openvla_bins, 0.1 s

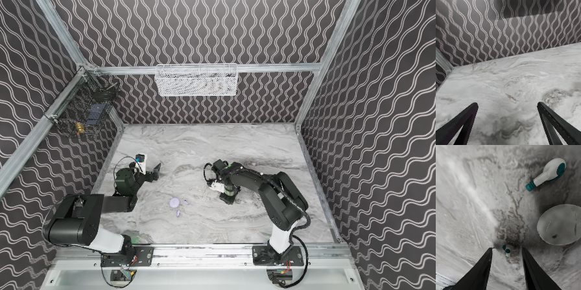R 58 256 887, 2 62 78, 45 -70 55, 46. L -334 90 913, 20 -57 80, 97 22 -8, 90. Camera 875, -1 -62 -79

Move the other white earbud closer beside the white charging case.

128 128 128 128 128 128 131 128 128 128 128 128 128 255
